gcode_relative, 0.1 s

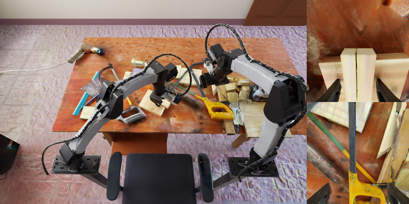R 370 -235 123, 21 5 -98, 24 -97 0, 85. L 330 13 33, -3 -8 -100, -89 46 -1, 54. Camera -194 34 858, 53 2 -85, 2 -100 -1

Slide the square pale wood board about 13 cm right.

T1 G91 G1 X0.0 Y0.0 Z0.0 A0.0 B0.0 C0.0 S83.9
T2 G91 G1 X0.6 Y0.5 Z1.9 A0.0 B-0.2 C0.0 S54.0
